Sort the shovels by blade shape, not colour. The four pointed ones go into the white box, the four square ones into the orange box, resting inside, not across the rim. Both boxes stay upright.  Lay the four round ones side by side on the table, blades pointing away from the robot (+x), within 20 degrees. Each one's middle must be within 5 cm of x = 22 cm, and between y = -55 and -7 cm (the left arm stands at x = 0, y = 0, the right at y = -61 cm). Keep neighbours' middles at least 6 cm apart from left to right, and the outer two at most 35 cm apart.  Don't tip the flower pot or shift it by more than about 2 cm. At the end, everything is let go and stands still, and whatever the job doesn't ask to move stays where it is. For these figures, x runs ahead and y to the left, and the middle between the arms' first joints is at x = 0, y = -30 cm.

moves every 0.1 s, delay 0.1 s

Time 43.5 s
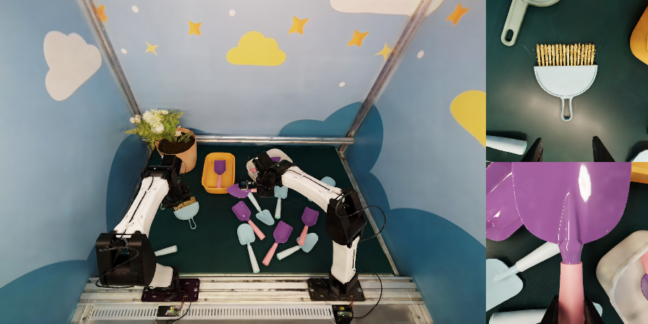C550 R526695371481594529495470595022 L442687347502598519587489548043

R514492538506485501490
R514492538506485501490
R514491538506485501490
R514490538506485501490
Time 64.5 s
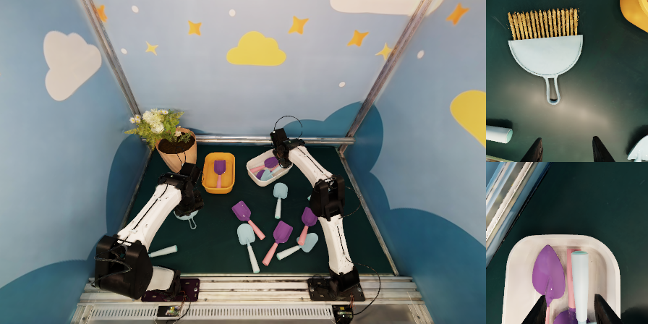C550 R560690418523582553558532425044 L455691340501599517591492541043

R529486465493503505500 L524504486503498501500
R527492465493503505500 L523504485503497501500
R525495466494502506500 L523504485503497501500
R524495467494502506500 L524504486503497501500
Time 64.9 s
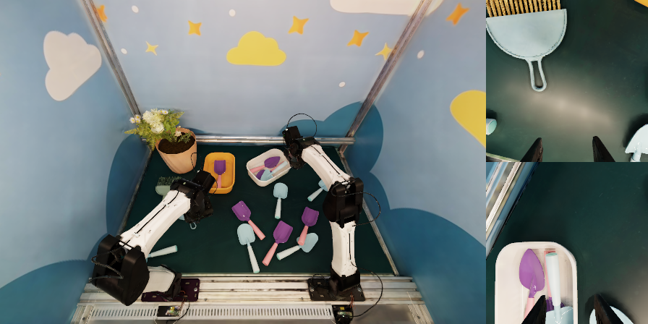C550 R570683407523585547554529421044 L464693335500599517592494539043

R525495467495502506500 L524505486502497501500
R525495468495502506500 L523506486502497501500
R525497466495501506500 L523507486502497502500
R524499467495500505500 L523509485501497502500
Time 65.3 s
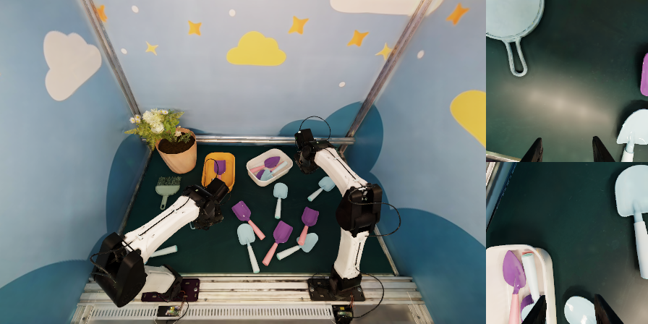C550 R579680396521588543550528418044 L473695330500598518593493536043

R524501466495500505500 L523511485501497502500
R524501467495500505500 L522511485500497502500
R524502467495500505500 L522511486501497503500
R524503467494499505500 L522510486501497503500
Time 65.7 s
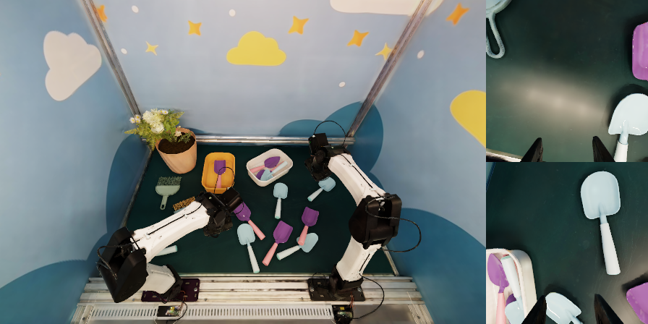C550 R588679385519590539546526415044 L482697324499598518594494535043

R524505466494499505500 L523509487501498502500
R523506465494499505500 L524508488501498501500
R523507464493499505500 L525507488502498501500
R522506465493499505500 L527505488502498501500
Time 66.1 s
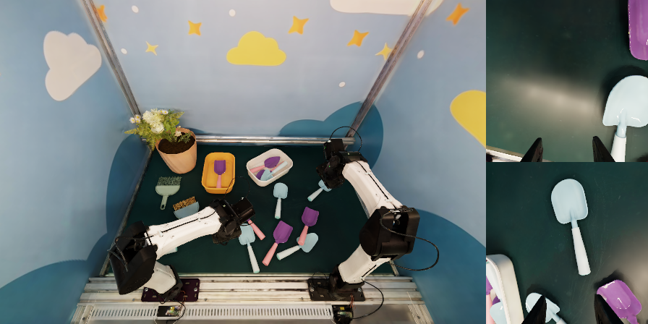C550 R598678375518592535543524413044 L490702319497598517594497533043

R522507465493499505500 L528504489503498501500
R522509465493499505500 L528504490503498500500
R522510464493499505500 L527505489502498501500
R521511464493499506500 L527505488
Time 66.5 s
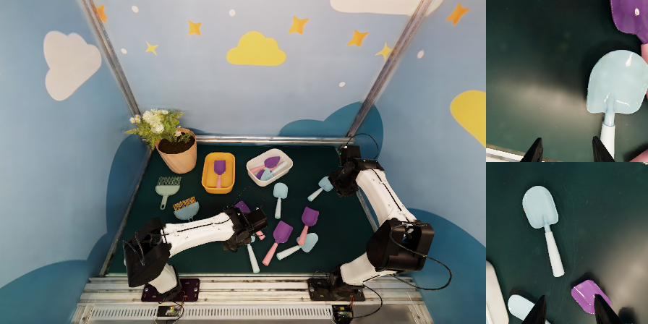C550 R607679364516594530540522411044 L499705314496598518595498531043

R521511464493498506500 L527505488502498501500
R519512467494498506500 L525505489
R511510476495497505500 L517503493502498501500
R507510480495497505500 L514503494
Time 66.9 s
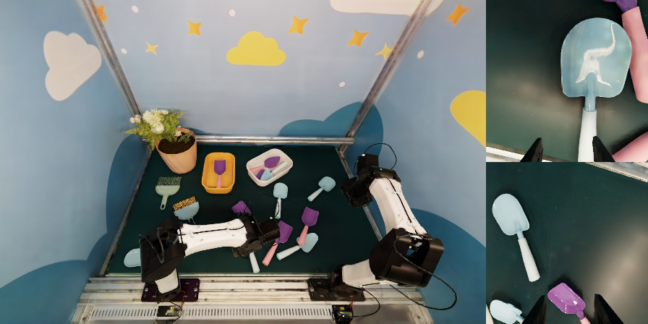C550 R616680353515596525536518409044 L508707310496598518595498530043

R506510483495497505500 L512502495502499501500
R507511483495498505500 L512502494
R507510484496499505500 L511502495501500502500
R502508488497498505500 L508501497
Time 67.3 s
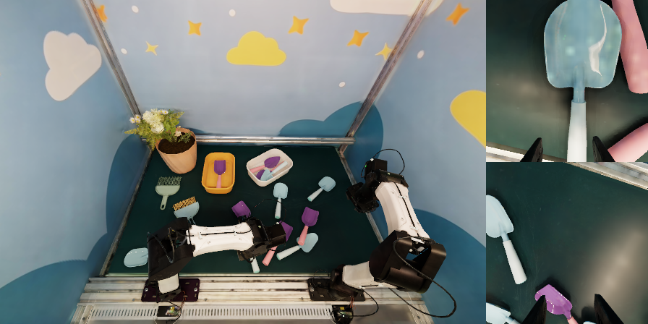C550 R620682348513597522536516408044 L512709307496598518595498530043

R500508491497498505500 L506501497
R498508493497498505500 L505501496501500502500
R499509493497499504500 L505501496
R499510493497499504500 L506502496
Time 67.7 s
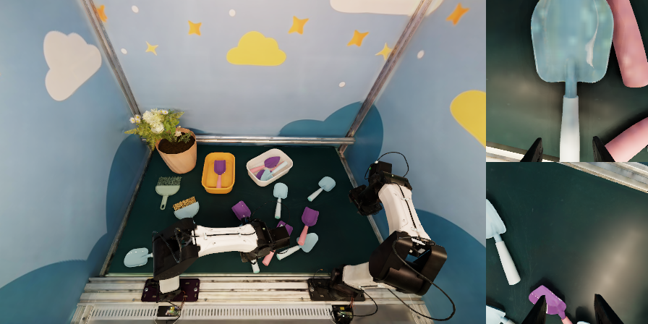C550 R622683346512597521536515408044 L515710306496598518595498530043

R499510493497500505500 L506502496501501502500
R499509494497500504500 L505502497
R498507496498499504500 L504500498
R497507497498499504500
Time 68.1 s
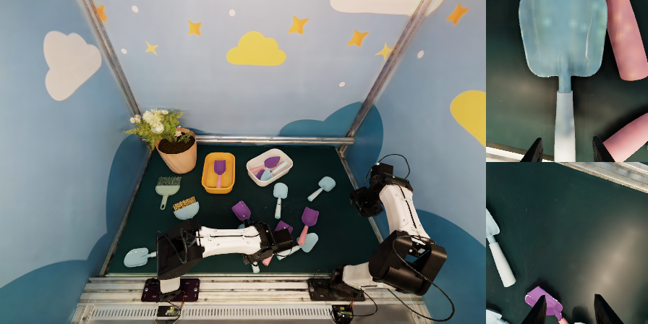C550 R623684344512597519535514407044 L516711305496598518596499528043

R497506497498499504500
R497506498498499504500
R497506498498499504500
R496506498498499504500
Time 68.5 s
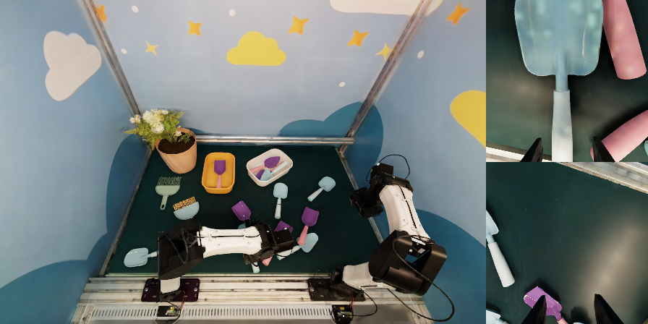C550 R623684344511598519535514407044 L517711305496598518596498528043

R497505498498499503500 L497500500
R497505499498500503500 L496500500
R498505499 L496500500
R499504499 L498500500
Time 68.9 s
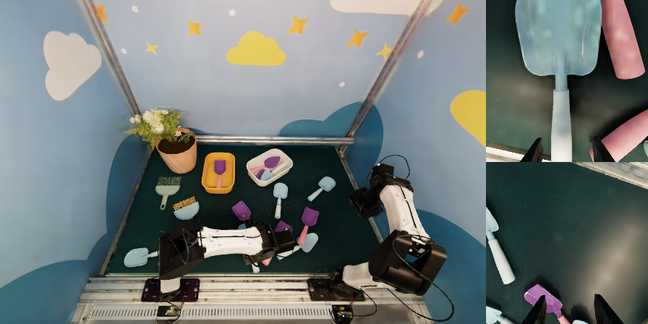C550 R622685344509598519536515408044 L517711305495598519596499529043

R500502500
hold
hold
hold
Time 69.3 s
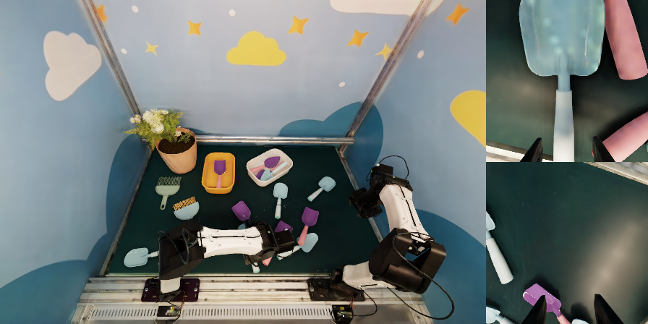C550 R622686344508598517535514407044 L517711305495598519596500529043

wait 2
L498511499500502500500
L496522499500504500500
L496527499500504500500
L497526499500504501500
L502519500501503499500
L503514500501503498500
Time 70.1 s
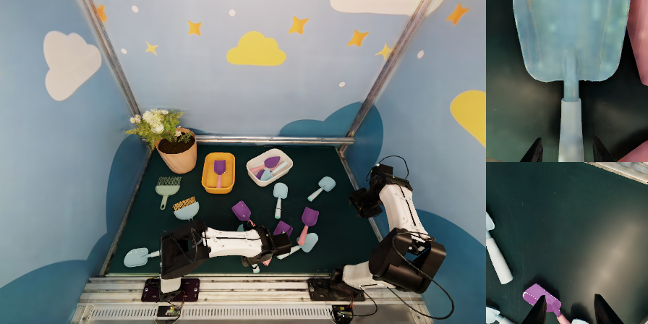C550 R622686344508598517535514407044 L515717305493598519596501528043

L501510500501503499500
L500508500
L499507500
L498506499
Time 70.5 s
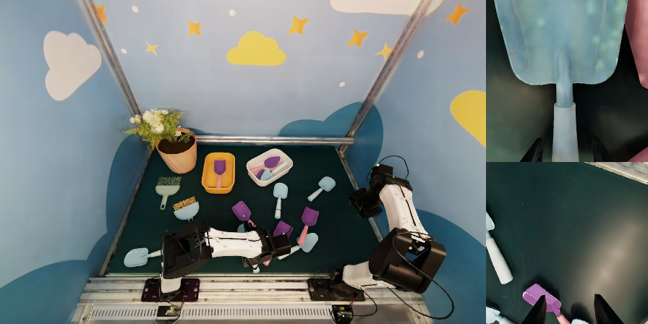C550 R622686344508598517535514407044 L516719305495598520596500527043

L497506499500502500465
L497506498500502501465
L497505498500502501482
L497504499499502501488
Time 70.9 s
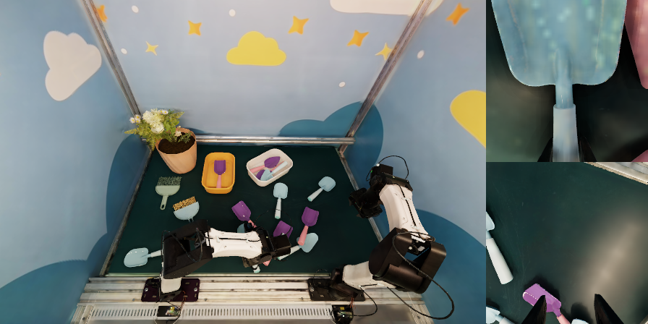C550 R622686344508598517535514407044 L516719305495598520596499527021

L498504499499501500488
L498503499499501500488
L498493498
L497483498
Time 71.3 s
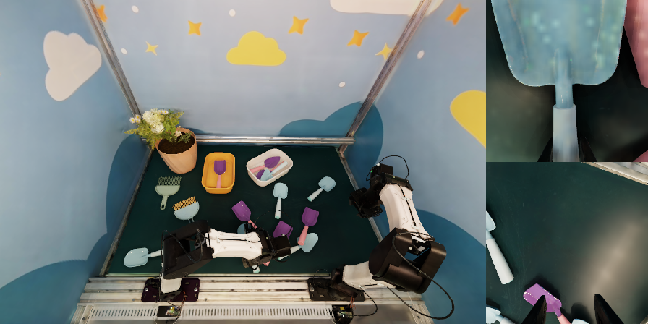C550 R622686344508598518535514407044 L516720305495598521597500525021

L498470498
L498456499
L502458500
L502467500499499497490
L498481498
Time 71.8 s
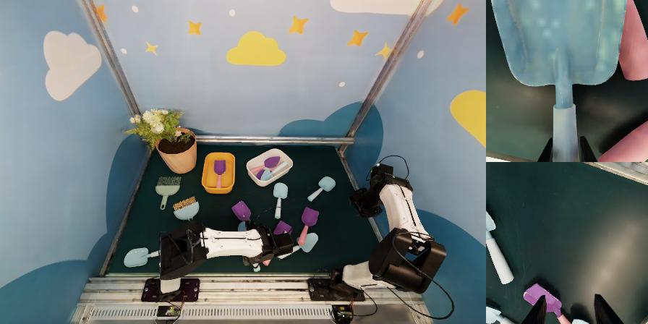C550 R622686344508598518535514407044 L516713305494598521597501524021

L497487498
L500487498
L501488499
L503488500500499497490
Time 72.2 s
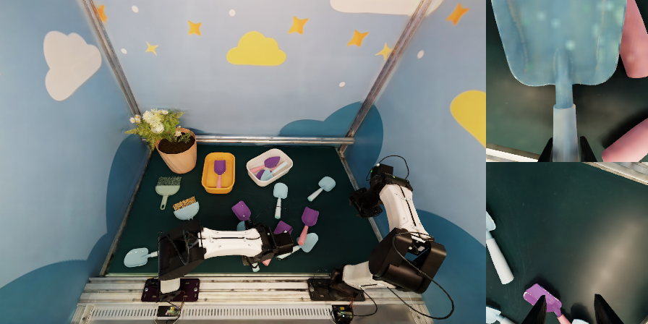C550 R622686344508598518535514407044 L515711305492598520597503524021

L503490500500499497490
L503494500
L501498500
hold
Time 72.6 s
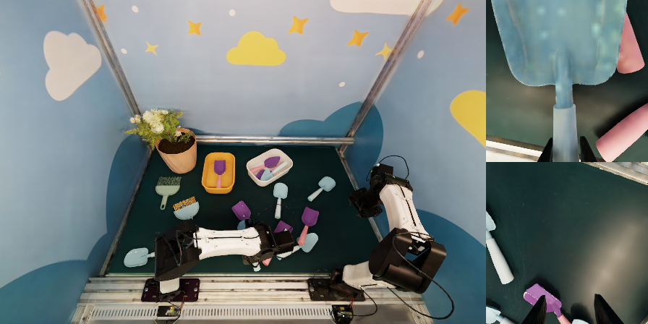C550 R622686344508598518535514407044 L516708304495598520597500524021

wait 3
L496500503500502500490
L492499505500503500490
L480499512501506501490
L468501516501508502490
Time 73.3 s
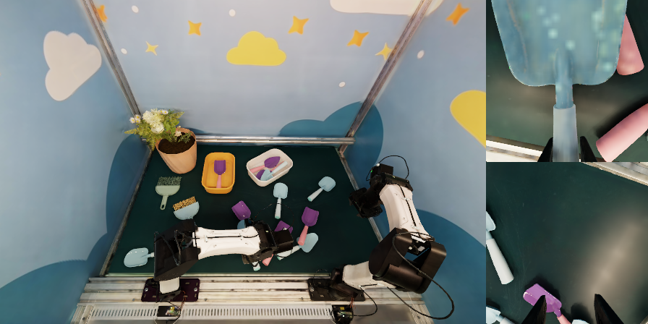C550 R622686344508598518535514407044 L515708305495598520597500524021

L461505519501510502490
L461507521501511502490
L464509522502512502490
L466510522502513502490
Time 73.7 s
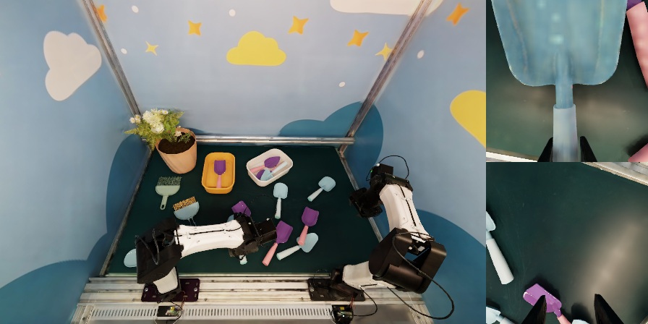C550 R622686344508598518535514407044 L502708311494598519598502520021

L468512521502514502490
L472513519502513501490
L479511516502512501490
L485512513502511501490
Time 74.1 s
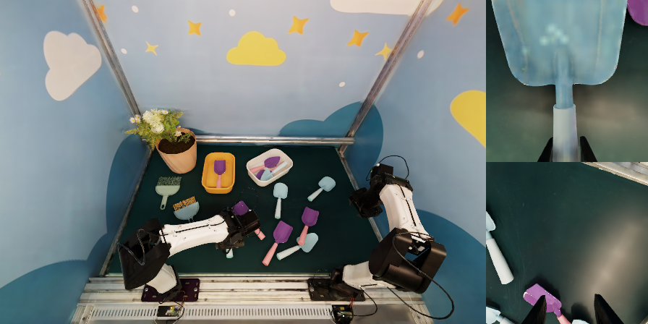C550 R622686344508598518535514407044 L490710317494598519599504512021

L489513511502510500490
L490513509502509500490
L493511507502507500490
L498510505502506500490
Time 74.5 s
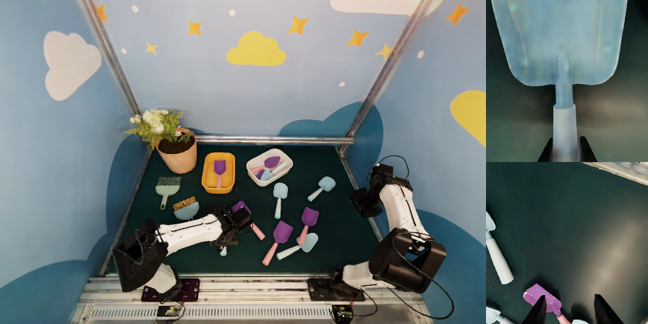C550 R622686344508598518535514407044 L485713319494598520600505506021

L501511504502505499490
L500513503502504500490
L499514503502503500490
L499515503
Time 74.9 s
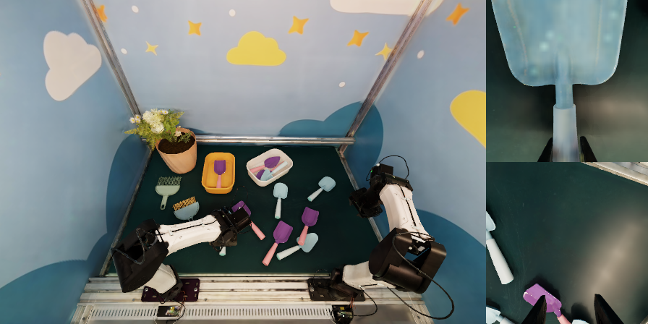C550 R622686344508598518535514407044 L485715320495598521600504502021

L499514503
L499511503
L499509503
L498509502
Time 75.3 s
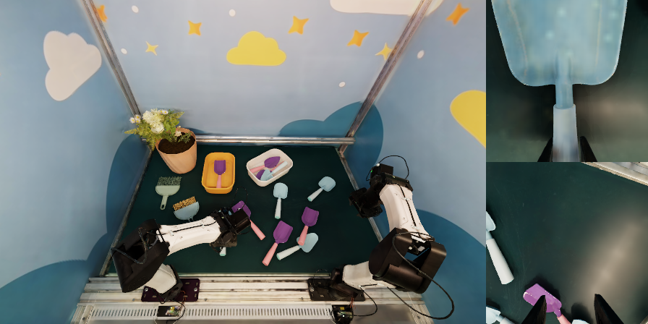C550 R622686344508598518535514407044 L486717320497598522600503502021

L497509502
L497509502
L497508501
L498505501
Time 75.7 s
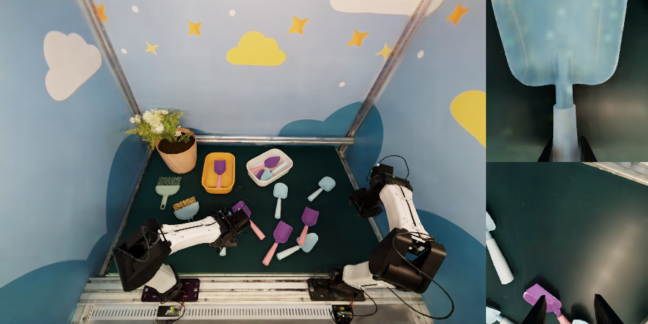C550 R622686344508598518535514407044 L485718320496598521600504501021

L499502501
hold
hold
hold
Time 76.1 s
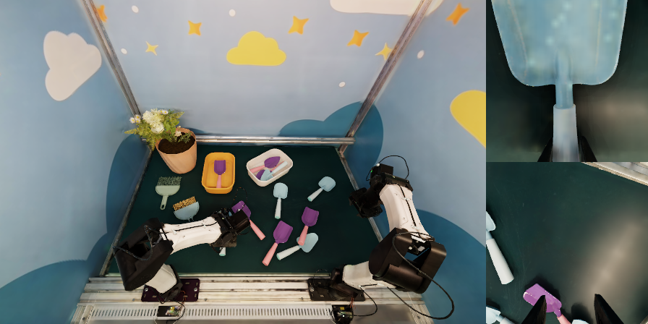C550 R622686344508598518535514407044 L485719321496597522600504501021

hold
hold
L500500499499500500514
L500500500499500500514
L500500500499500500512
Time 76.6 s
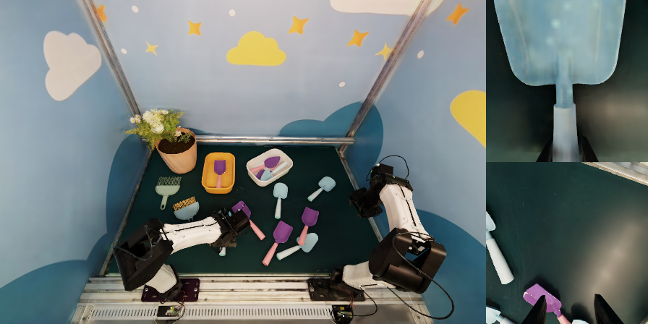C550 R622686344508598518535514407044 L485719321496597522600504501028

hold
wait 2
L501486499
L501473499
L505471499500503499500
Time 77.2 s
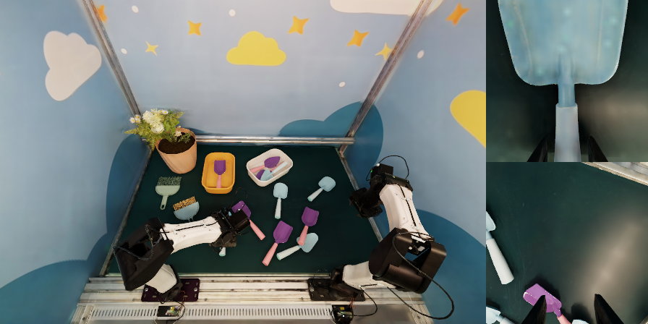C550 R622686344508598518535514407044 L485718320494597522600506501034

L507474498500505498500
L517481492499509499509
L527484487498513499509
L539486483497516498505
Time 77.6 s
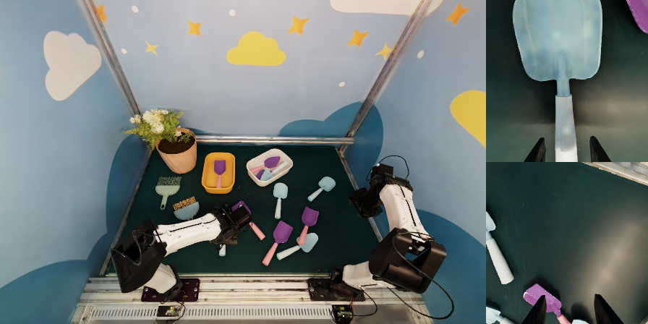C550 R622686344508598518535514407044 L487712321495597522600505496040

L544490482497517498500
L544494481497516499500
L544495480497515499500
L545495480498515498500
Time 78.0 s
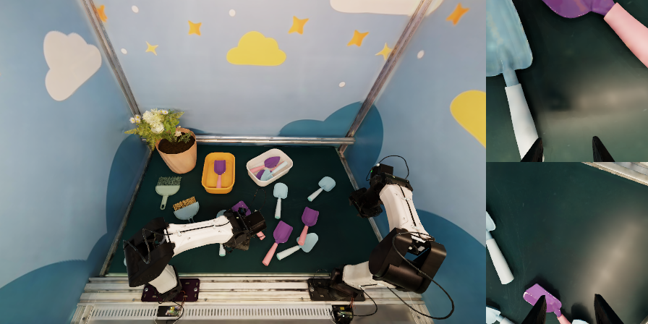C550 R622686344508598518535514407044 L500709316500598521598505479042

L545495481498514498500
L545496481498515498500
L543497482498514498500
L530498486498511498500
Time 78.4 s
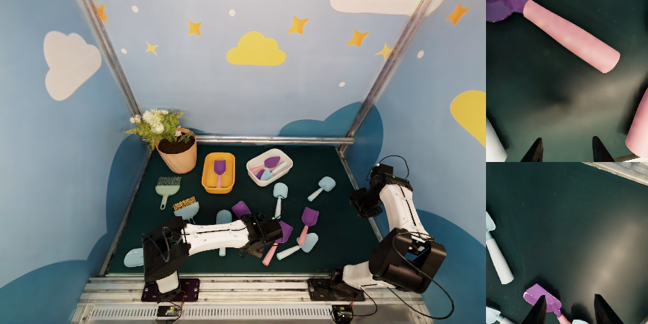C550 R622686344508598518535514407044 L514709311504598519593503464042

L526499487498510499500
L524499488498509499500
L527499487499509498500
L524498487499509498500
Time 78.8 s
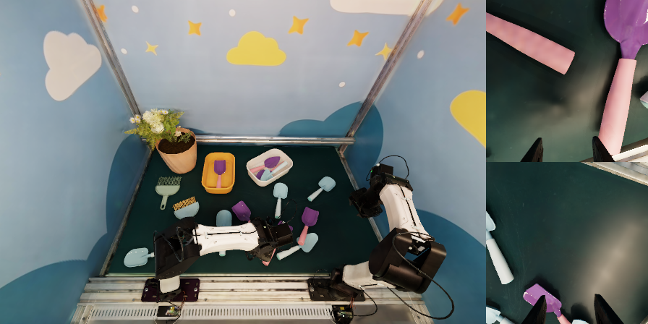C550 R622686344508598518535514407044 L522709308506598518590503456042

L517498490499506498500
L516498493499506498500
L514499493499506498500
L515499492499507498500
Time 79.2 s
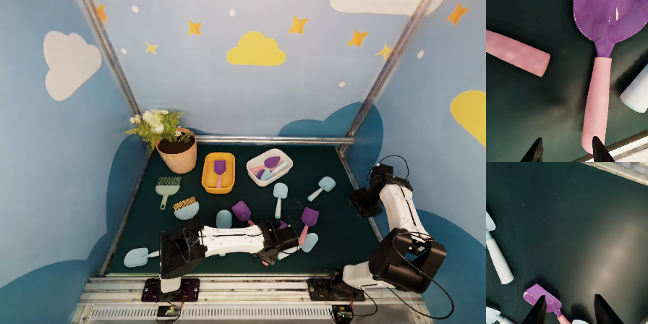C550 R622686344508598518535514407044 L525710306507598517587503450042

L516499491499508497500
L517499491499508497500
L518499492499507497500
L517499493499506497500
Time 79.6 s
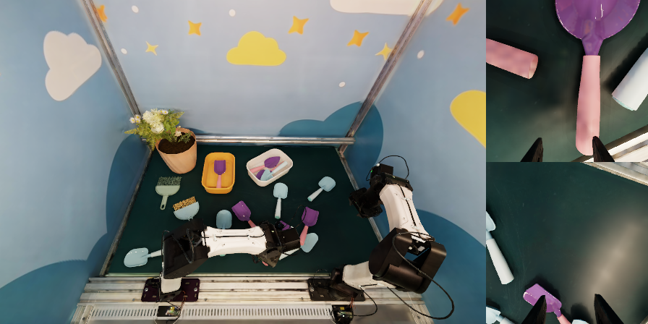C550 R622686344508598518535514407044 L527710305507598517584503445042

L515498494499504497500
L512497495499503497500
L511497495499502496500
L509497495499502497500
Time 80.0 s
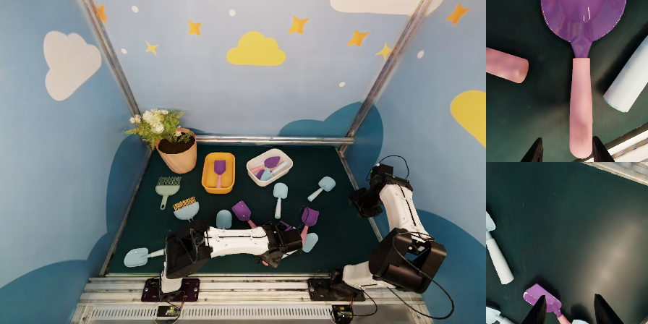C550 R622686344508598518535514407044 L529711305508598516582503443042

L509497495499502497500
L508497496500502497500
L506498498
L504499499
